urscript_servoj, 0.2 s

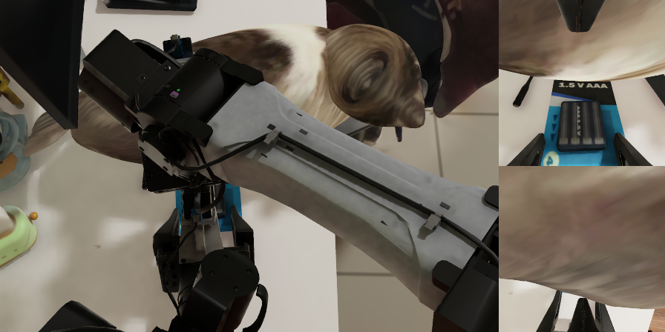R joints 41 120 104 -62 11 41, 366 40 112, 29 -1 -96, -3 -100 0, 0. L joints -42 110 23 54 -31 -18, 332 45 15, 88 -11 -46, -13 -99 -1, 68. Camera 98 34 727, 38 -7 -92, -19 -98 0
servoj([0.7079, 2.0918, 1.8104, -1.0768, 0.1984, 0.7093]) # right
rq_move(255) # right
servoj([-0.7361, 1.9213, 0.4076, 0.9479, -0.5376, -0.3101]) # left
rq_move(72) # left

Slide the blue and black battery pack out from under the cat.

servoj([0.6893, 2.0983, 1.7911, -1.0377, 0.2107, 0.7038]) # right
servoj([-0.7300, 1.9557, 0.4200, 0.9633, -0.5200, -0.2994]) # left
